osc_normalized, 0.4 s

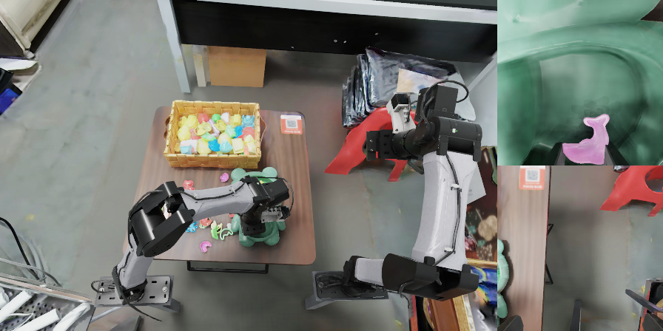R 280 -355 314, 48 0 -88, -2 -100 -1, 92. L 179 -25 24, -1 0 -100, -99 -17 1, 30. Camera -120 9 933, 49 -3 -87, -3 -100 2

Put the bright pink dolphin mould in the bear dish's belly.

[0.000, 0.000, 0.000, 0.000, 0.000, 0.000, -1.00, 0.000, 0.002, -0.002, -0.003, 0.003, -0.004, 0.06]
